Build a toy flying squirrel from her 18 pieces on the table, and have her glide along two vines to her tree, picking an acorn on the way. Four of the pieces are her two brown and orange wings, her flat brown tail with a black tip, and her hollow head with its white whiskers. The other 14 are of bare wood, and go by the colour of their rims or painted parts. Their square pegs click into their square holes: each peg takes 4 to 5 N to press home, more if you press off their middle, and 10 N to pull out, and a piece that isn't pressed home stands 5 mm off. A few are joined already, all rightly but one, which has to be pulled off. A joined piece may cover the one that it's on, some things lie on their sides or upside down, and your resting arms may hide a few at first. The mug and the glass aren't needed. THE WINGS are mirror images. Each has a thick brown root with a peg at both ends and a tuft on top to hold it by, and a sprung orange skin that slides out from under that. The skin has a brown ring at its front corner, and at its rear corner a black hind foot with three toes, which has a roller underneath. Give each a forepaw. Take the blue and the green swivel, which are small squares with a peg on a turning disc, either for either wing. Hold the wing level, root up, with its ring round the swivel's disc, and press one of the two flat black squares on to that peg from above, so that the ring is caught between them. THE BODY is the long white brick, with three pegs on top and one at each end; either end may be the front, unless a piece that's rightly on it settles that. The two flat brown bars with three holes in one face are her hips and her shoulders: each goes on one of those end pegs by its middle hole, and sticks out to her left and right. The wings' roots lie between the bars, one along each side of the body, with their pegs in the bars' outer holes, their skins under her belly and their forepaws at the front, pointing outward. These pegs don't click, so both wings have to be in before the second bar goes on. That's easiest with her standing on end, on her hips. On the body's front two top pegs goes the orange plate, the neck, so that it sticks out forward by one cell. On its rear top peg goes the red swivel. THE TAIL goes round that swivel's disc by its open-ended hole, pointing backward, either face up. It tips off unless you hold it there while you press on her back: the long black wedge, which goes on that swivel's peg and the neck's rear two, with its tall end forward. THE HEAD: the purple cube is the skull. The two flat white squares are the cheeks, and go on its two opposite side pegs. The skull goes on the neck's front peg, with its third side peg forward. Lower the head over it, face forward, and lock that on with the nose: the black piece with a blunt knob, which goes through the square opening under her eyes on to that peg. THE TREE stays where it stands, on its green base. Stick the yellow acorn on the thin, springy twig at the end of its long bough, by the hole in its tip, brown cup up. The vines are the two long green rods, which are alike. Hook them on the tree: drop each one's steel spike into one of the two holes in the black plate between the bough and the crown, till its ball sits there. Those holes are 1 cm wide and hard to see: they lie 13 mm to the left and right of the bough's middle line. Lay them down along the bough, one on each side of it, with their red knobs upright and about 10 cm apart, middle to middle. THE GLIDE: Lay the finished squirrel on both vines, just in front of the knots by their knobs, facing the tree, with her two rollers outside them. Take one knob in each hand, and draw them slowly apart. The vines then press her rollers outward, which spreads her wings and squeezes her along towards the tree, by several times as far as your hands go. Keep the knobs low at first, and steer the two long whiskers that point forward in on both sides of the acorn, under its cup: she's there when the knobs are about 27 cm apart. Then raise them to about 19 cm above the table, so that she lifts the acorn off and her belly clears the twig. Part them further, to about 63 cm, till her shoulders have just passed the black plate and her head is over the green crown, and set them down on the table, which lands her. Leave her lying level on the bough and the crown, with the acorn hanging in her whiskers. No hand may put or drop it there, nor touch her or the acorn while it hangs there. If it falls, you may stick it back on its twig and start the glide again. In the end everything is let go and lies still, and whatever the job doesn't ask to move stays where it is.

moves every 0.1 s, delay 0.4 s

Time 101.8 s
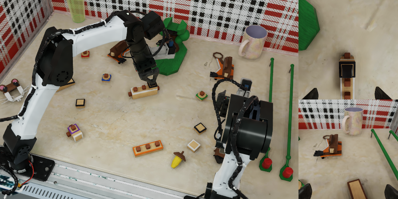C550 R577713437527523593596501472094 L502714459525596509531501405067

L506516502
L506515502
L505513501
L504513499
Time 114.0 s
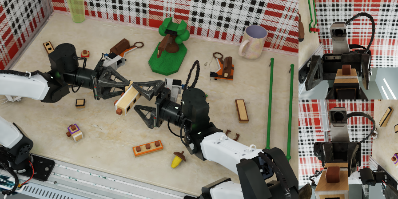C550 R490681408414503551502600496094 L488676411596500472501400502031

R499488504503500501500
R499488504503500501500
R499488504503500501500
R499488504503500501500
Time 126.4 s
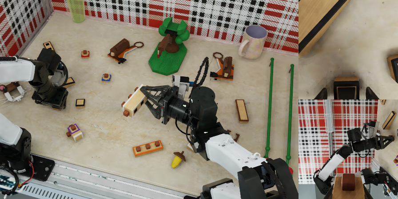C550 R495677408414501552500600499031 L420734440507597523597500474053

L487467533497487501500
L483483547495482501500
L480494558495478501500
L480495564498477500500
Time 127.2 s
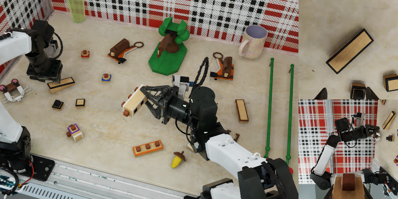C550 R495677408414501552500600499031 L415718458502597523600500492053

L480493565499474500500
L479494563498474500500
L480496555498475500500
L480499548497476500500
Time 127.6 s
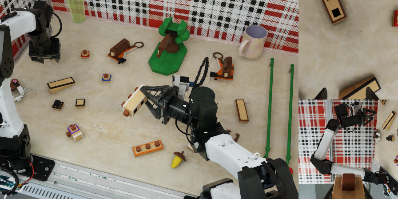C550 R495677408414501552500600499031 L409716482497597526599499515053

L484511526495483500500
L488521509495489500500
L492524494494494500500
L494520495495496500500
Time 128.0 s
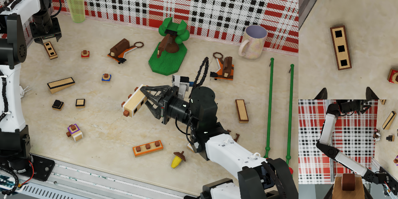C550 R495677408414501552500600499031 L404715506491596527593498537053

L495513499498497500500
L495510501499497500500
L495508501
L496506501
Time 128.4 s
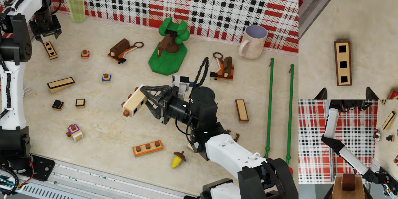C550 R495677408414501552500600499031 L401719511489597523589499546053

L496506500
L496506500
L496506500
L496506499
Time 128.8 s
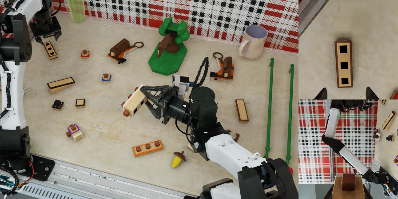C550 R495677408414501552500600499031 L401720511489597523589499546053

L496506499
L496506500
L496505500
L496505500
L496505500
L496505500
L496505500
L496505500
L497505500
L498503500
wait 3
L499502502
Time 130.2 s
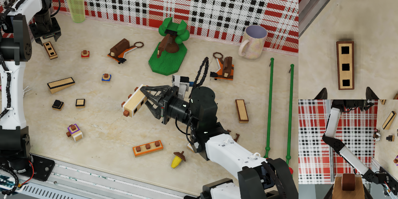C550 R495677408414501552500600499031 L400722511489597522588499548053

L498506503
L497514506
L496520508
L496518507
L497517506
L498515504
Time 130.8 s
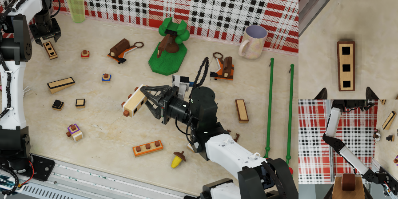C550 R495677408414501552500600499031 L400723511489597521587499548053

L498515504
L499513502
L499513502
L499512501
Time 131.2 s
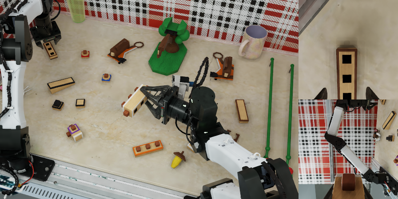C550 R495677408414501552500600499031 L399728513489597522587499549053

L499513502
L499512501
L499511500
L499510500
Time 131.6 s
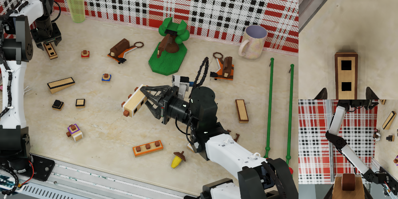C550 R495677408414501552500600499031 L398730514488597522587499550053

L500507500
L500506499
L500505499
L500505499
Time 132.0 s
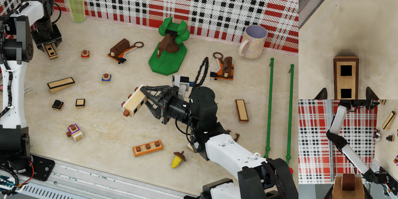C550 R495677408414501552500600499031 L398733515488597522587499550053

L500505498
L500505498
L500505498
L500504498
L500504498
L500503498
L500503499
L500503499
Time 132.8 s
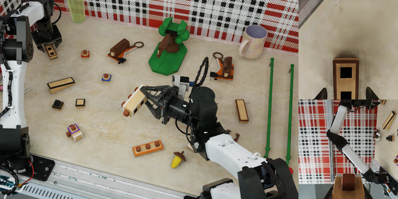C550 R495677408414501552500600499031 L398734515488597522587499550053

L500503499
L500503499
L501503499
L501503499
L501503499
L501503499
L501503499
L501503499
L501502499
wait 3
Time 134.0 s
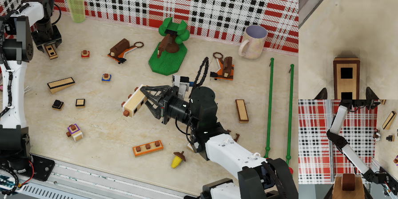C550 R495677408414501552500600499031 L398734515488597522587499549053

hold
L501500500500499500460
L501500500500499500460
L500500500500499500465
L500500500500499500470
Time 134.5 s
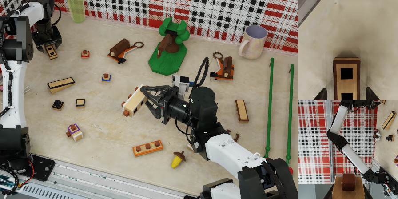C550 R495677408414501552500600499031 L398734515488597522587499549053

L500500500500499500470
L501500500500499500470
hold
hold
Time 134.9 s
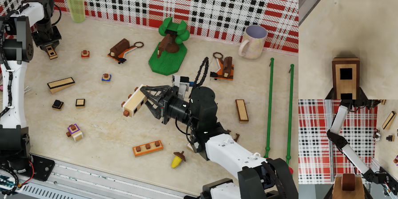C550 R495677408414501552500600499031 L398735515488597522587500549031

L501492500
L500485499
L508478492500493500490
L516471485500486500490
L532473470501471500490
L546473457502460500490
L553475449503453500490
L551476451505450500490
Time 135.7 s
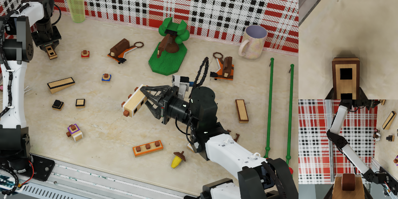C550 R495677408414501552500600499031 L398734513488597520586500551031

L528485468505460500490
L508494481504472501490
L494499492504483501490
L491500497504490502490
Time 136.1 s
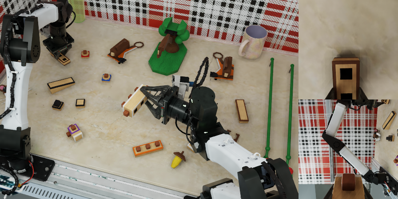C550 R495677408414501552500600499031 L413733502482598512566503575031

L493498499503494501490
L493499498502495502490
L494499498501496502490
L494499497501497502490
